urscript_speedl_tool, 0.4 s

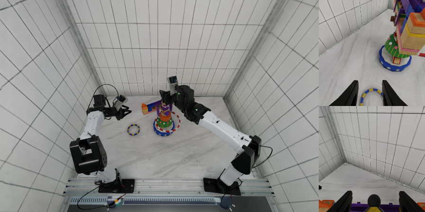R 39 499 544, -46 20 86, 89 3 46, 64. L -198 654 522, 72 47 51, 58 0 -82, 31. Camera 893, 0 76 65, 100 0 0

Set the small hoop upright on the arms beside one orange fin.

speedl(in_tool([0.021, 0.000, -0.007, 0.00, 0.00, 0.00]), a=5) # right
rq_move(77) # right
speedl(in_tool([-0.081, -0.047, 0.017, 0.04, -0.46, -0.02]), a=5) # left
rq_move(172) # left
